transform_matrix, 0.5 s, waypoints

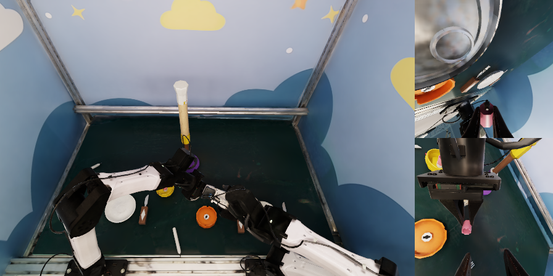R 210 -127 178, 72 36 -60, 70 -44 56, 38. L 254 -78 101, -4 -75 -66, 69 -50 52, 17. Camera -125 -53 885, 64 -2 -77, -1 -100 2
right matrix: 0.062 0.696 0.716 0.210 0.820 -0.445 0.361 -0.127 0.569 0.564 -0.598 0.178; gripper: 0.038
left matrix: 0.720 0.692 -0.038 0.254 0.439 -0.498 -0.748 -0.078 -0.537 0.522 -0.663 0.101; gripper: 0.017

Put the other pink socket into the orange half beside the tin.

right matrix: 0.016 0.691 0.723 0.211 0.836 -0.406 0.370 -0.119 0.549 0.598 -0.584 0.170; gripper: 0.039
left matrix: 0.718 0.696 -0.014 0.256 0.393 -0.421 -0.818 -0.083 -0.575 0.581 -0.576 0.131; gripper: 0.012
